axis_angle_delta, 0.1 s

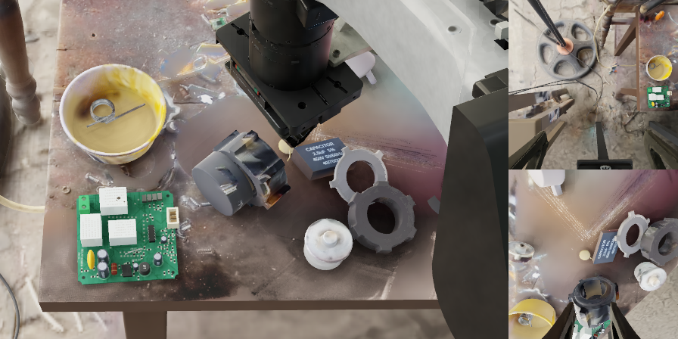R 351 -107 86, -2 -8 -100, -84 -53 5, 35. L 275 269 305, 46 -1 -89, 0 -100 1, 93. Camera 1 -12 712, 44 -10 -89, -4 -99 9

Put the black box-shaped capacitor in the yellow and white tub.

right position: -0.6 -2.3 -0.6; rotation: 0.06 -0.08 -1.00 17.0; gripper: 3.6
left position: 0.0 0.0 0.0
